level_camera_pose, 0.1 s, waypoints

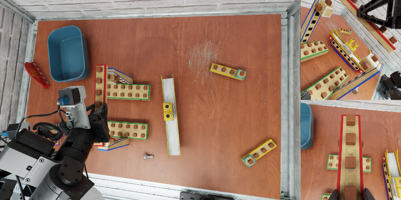R -211 418 22, 0 72 70, 100 -1 1, 31. L -346 468 -72, 87 24 43, 47 -62 -62, 93. Camera 696, -16 98 10, 99 17 0
R447604256500572570600499501031 L413617232587524543547438438093

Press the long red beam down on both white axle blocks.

R447603254503567574600501495000 L414618235587522545548437439094
